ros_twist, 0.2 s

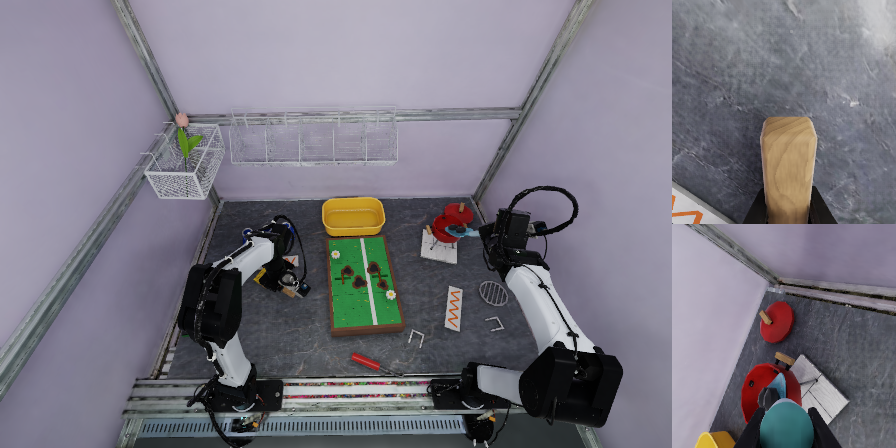R 377 -408 229, 74 -37 -56, -67 -37 -64, 23. L 304 237 47, 0 1 -100, -86 51 0, 22. Camera -118 54 877, 64 0 -77, -1 -100 -1

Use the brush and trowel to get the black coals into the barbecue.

right_twist: {linear: {x: 0.032, y: 0.021, z: 0.018}, angular: {x: -0.14, y: 0.24, z: 0.02}}
right_gripper: {position: 0.000}
left_twist: {linear: {x: 0.001, y: -0.001, z: -0.043}, angular: {x: 0.00, y: 0.00, z: 0.00}}
left_gripper: {position: 0.000}
